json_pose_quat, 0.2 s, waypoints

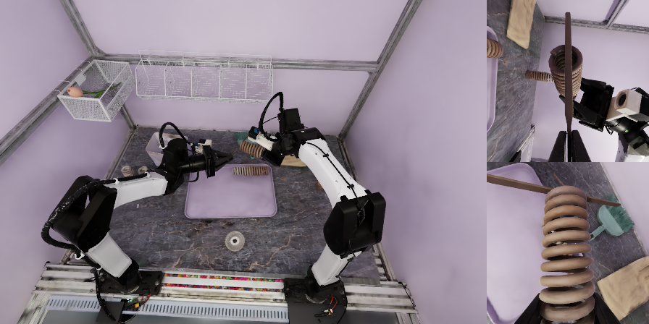R 409 -132 220, 43 41 -81, 87 -43 24, 45. L 376 2 230, 37 -92 -12, 14 -7 99, 5. Camera -107 -62 824, 62 1 -79, 4 -100 1
{"right": {"position": [0.409, -0.132, 0.220], "rotation": [0.053, -0.787, -0.532, -0.307], "gripper": 0.045}, "left": {"position": [0.376, 0.002, 0.230], "rotation": [0.658, 0.725, 0.182, 0.090], "gripper": 0.005}}

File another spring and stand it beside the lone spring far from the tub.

{"right": {"gripper": 0.000}, "left": {"position": [0.400, -0.012, 0.223], "rotation": [0.659, 0.726, 0.179, 0.084], "gripper": 0.000}}
